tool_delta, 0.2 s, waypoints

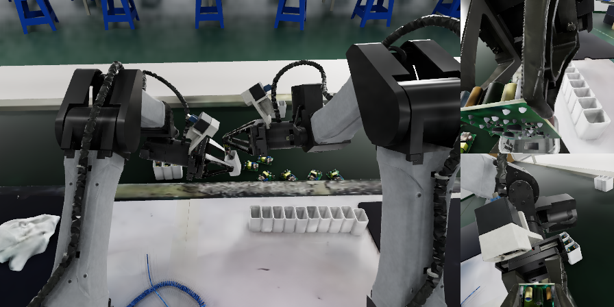R -6 410 531, -97 20 17, 23 37 90, 29. L -8 473 520, 98 19 -9, -9 -3 -100, 35. Camera 573, -1 65 76, 100 1 0

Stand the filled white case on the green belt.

R494502498497499501494 L500500500500500500494
